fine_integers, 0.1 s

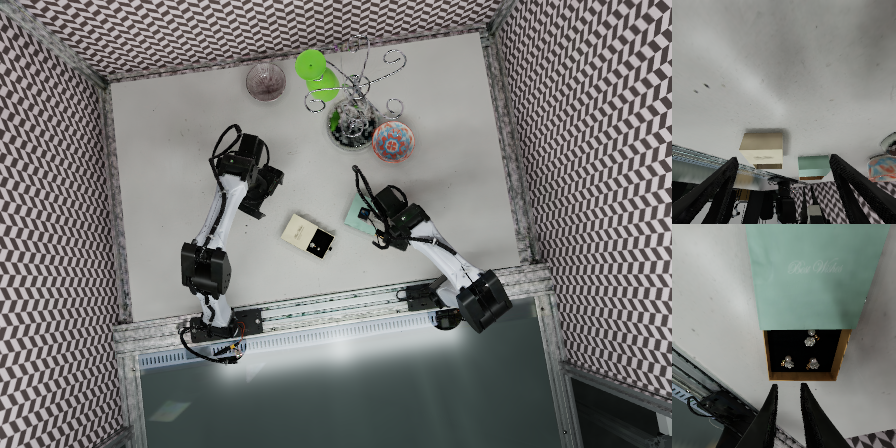R 184 -201 69, -1 -1 -100, 85 -53 -1, 23. L 325 128 87, -19 -25 -95, 81 -59 -1, 94. Camera 82 -18 1495, 10 -1 -99, -14 -99 0
18431,-20060,6926,-27421,-15301,248,2283,32470,12784,8702,26508,13454,-4273,9384

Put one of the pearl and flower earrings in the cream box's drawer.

18444,-20062,6598,-27432,-15266,216,2848,32462,12782,8705,26519,13465,-4304,9455
